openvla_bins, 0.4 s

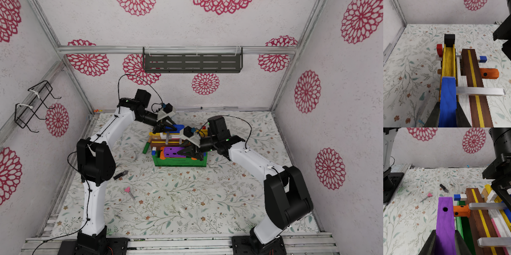R -45 91 779, -93 21 30, 3 -77 64, 22. L -79 -1 874, 87 33 36, -2 76 -65, 18. Camera 881, -1 -64 -77

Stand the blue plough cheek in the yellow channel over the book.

125 123 136 126 129 129 0 127 128 128 128 125 129 0
